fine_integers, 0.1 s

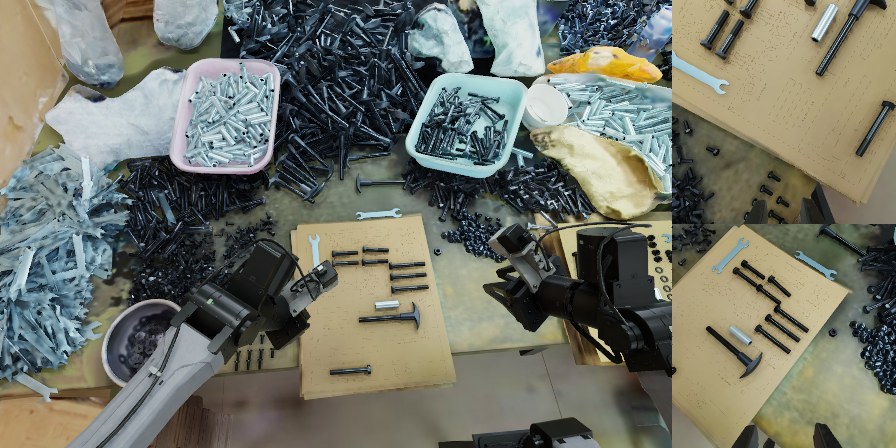R 255 -227 254, 52 40 -75, 61 -79 0, 34. L 254 102 180, 24 -35 -91, -87 -49 -4, 21. Camera 46 48 870, 48 -3 -88, -8 -100 -1
25462,-22725,25376,-25978,-8870,-9763,3373,25373,10214,17961,24987,-14696,5870,2114

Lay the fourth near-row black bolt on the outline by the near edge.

25443,-22685,25281,-25988,-8847,-9715,3446,27212,14837,24582,24590,-11017,9445,2148
